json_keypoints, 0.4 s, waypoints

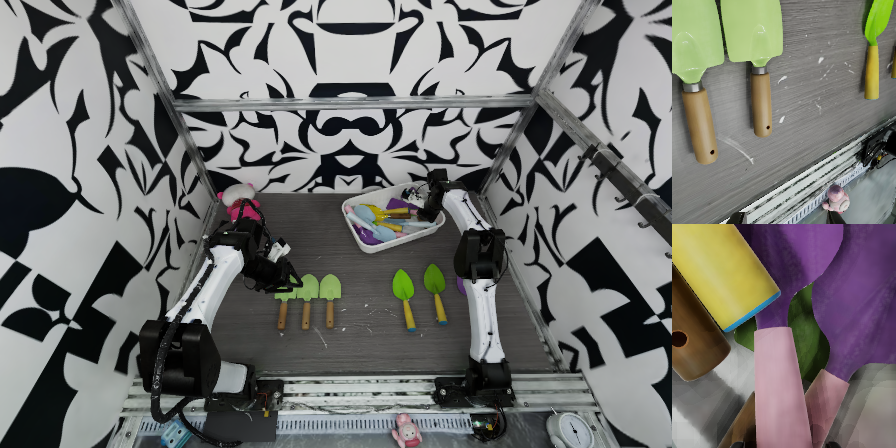R 595 -288 48, 40 -1 -92, 76 -56 33, 38. L 236 176 173, -1 -63 -77, 0 -77 63, 38. Camera -120 64 884, 63 -1 -78, -1 -100 0
{"right": {"points": [547.6, -286.9, 158.1, 573.3, -272.3, 38.3, 616.9, -304.6, 57.5]}, "left": {"points": [237.5, 252.1, 265.4, 235.7, 153.5, 191.1, 235.7, 198.3, 154.3]}}

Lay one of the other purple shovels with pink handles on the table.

{"right": {"points": [546.0, -290.5, 150.1, 582.5, -287.4, 35.3, 597.8, -298.7, 41.6]}, "left": {"points": [237.4, 252.1, 265.4, 235.6, 153.7, 190.9, 235.6, 198.2, 154.3]}}
